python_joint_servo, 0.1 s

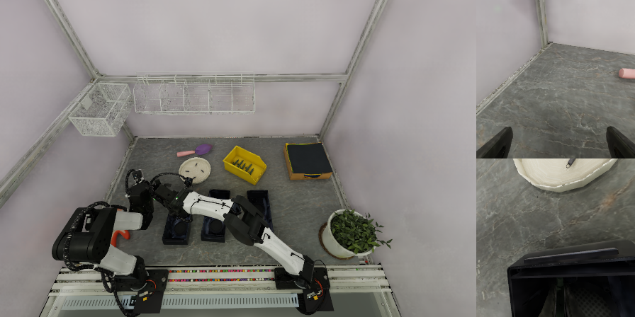R joints 65 141 119 -41 22 75, 305 197 42, 51 24 -82, -17 -91 -37, 9. L joints -1 89 20 50 -24 -7, 378 361 96, 87 38 -31, 39 -92 -3, 92. Camera -121 -68 877, 63 0 -78, -1 -100 -1
right.servo_j([1.133, 2.460, 2.085, -0.709, 0.384, 1.309])
right.gripper.move(0.009)
left.servo_j([-0.024, 1.557, 0.352, 0.872, -0.411, -0.114])
left.gripper.move(0.092)

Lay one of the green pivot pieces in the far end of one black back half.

right.servo_j([1.131, 2.451, 2.076, -0.702, 0.377, 1.312])
right.gripper.move(0.004)
